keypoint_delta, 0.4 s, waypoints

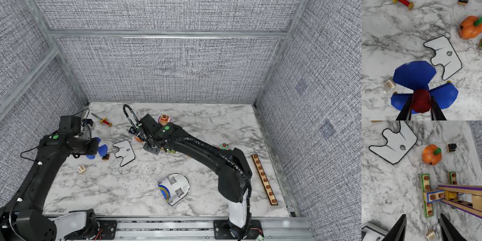R -125 691 446, -31 83 46, 36 -35 86, 44. L -383 692 416, 0 89 47, 100 0 0, 24. Camera 869, 0 77 64, 100 -1 0

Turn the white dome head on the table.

R533489462548524451500526470 L500500500476500500524500500
